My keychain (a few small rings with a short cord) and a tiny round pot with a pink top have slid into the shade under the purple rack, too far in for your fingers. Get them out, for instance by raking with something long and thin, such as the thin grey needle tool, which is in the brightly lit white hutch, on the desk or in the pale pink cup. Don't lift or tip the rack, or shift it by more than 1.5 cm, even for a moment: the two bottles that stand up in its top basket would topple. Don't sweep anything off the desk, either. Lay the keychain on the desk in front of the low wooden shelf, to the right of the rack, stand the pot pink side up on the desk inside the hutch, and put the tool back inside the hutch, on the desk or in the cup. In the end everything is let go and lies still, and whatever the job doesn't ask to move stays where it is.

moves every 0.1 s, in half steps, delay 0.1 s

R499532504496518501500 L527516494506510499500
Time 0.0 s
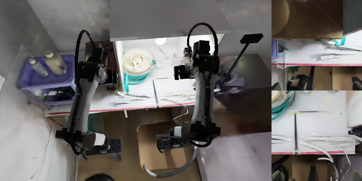C561 R561660365497590543600500508093 L460661359496590544600501508093

R501564506490536501500 L554530489512522498500
R502596512486556502500 L579544485521532497500
R505602521488570500500 L588538490531536494500
R509596536492580503500 L593534501538536491500
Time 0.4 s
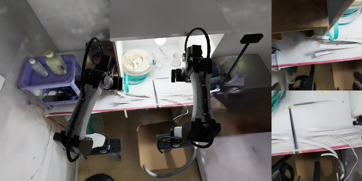C561 R560675365503595532599501489093 L470670354504589545600500492093

R511590550494584503500 L595532511540534489500
R511586564493588507500 L598534524540534487493
R507584568491588507500 L601536532540534487493
R504580569491586509500 L603540545538536485485
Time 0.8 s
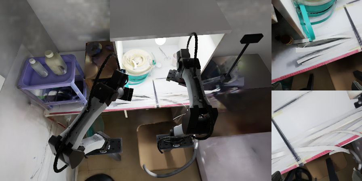C561 R560688370510597522590501457093 L483680351516584552596499473089

R500574571490586511500 L608540553539540483489
R499566577494584511500 L612542564537542481479
R497564580494584511500 L619548571535546481484
R494572584494584515483 L625550574533548478476
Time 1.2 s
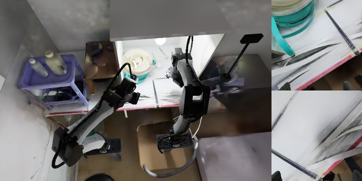C561 R560703381511599508566499425093 L497693355529578556589499455065

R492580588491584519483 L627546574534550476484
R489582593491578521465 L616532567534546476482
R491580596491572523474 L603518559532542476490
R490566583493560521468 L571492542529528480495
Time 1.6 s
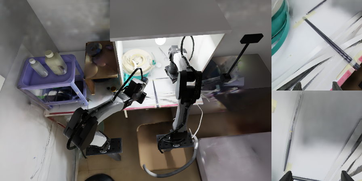C561 R558716396504600500534499406058 L512707364544573552578498437038

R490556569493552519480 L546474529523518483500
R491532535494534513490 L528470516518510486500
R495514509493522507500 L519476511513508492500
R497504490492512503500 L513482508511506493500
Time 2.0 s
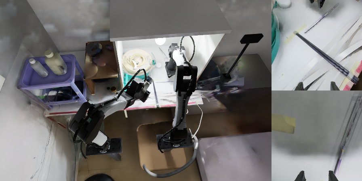C561 R557725408495600501513502401032 L518707367553566553572499431036

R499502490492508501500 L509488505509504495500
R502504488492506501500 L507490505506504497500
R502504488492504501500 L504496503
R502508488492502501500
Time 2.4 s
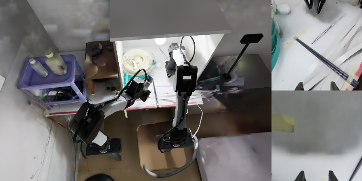C561 R557724408494600501509501400032 L519705368555563555571500429036

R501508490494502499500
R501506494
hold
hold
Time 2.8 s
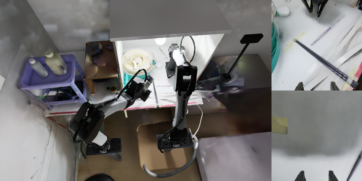C561 R557725407494600498508498400032 L520705368556562555570500429036

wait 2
R503500478500502500500
R506500456500506502500
R507496432502510502500
R511472435510514501500
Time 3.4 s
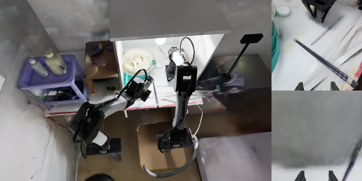C561 R557730400494599491507491401032 L520705368556562555570500429036

R509456453518514502500
R507458467520514503500
R504472488518510502500
R500482502514506502500
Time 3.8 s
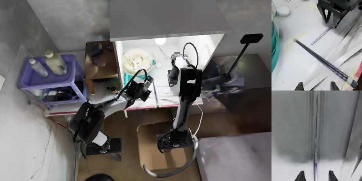C561 R559727388493599492499492400032 L520705368556562555570500429036

R498484514514502502500
R496482512512502502500
R497482508510500501500
R497482506510500501500
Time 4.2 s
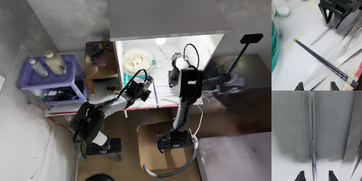C561 R559727389493600494498494400032 L520705368556562555570500429036

R497482506508500501500
R499484506506500501500
R499492504
hold
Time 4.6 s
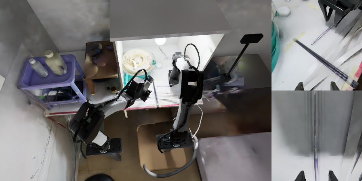C561 R559725390492600498498498400032 L520705368556562555570500429036

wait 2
R500506500
R498512502
R498514500
R496518497498500500495
R496522497498500500495
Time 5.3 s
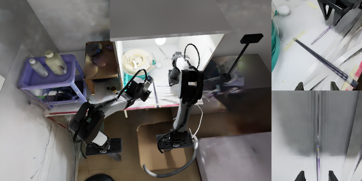C561 R559726390492600499498499400031 L519705368556563555570500429036

R496522497
R499526496
R499528496
R499528496
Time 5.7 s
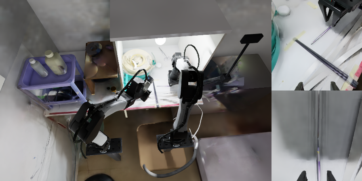C561 R559727391492600500497500400028 L519705368556563555570500429036

R499530496
R499534496
R499534494494498501500
R499536494494498501500
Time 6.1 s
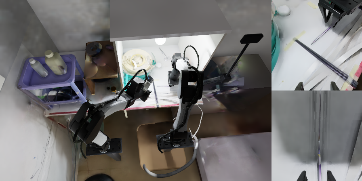C561 R559728391492600501497501400028 L519705368556563555570500429036

R499540494492498501500
R497542492492498501500
R497544490492498499500
R497546490492498499500
